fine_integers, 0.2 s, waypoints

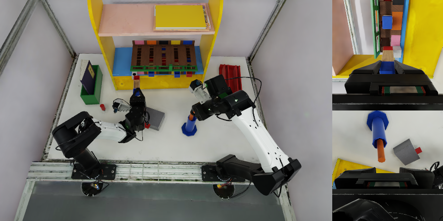R 211 -159 249, 35 37 -86, -57 82 12, 45. L 339 103 192, 100 8 0, 0 -1 -100, 24. Camera -198 -24 969, 49 -1 -87, 1 -100 1
21073,-15934,24927,-7529,25455,3605,4529,33930,10344,19164,-12547,11485,-11616,2367

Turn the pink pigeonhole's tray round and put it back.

21374,-16993,22828,-7353,26025,2334,4590,34593,9774,19765,-12282,11741,-11689,1868
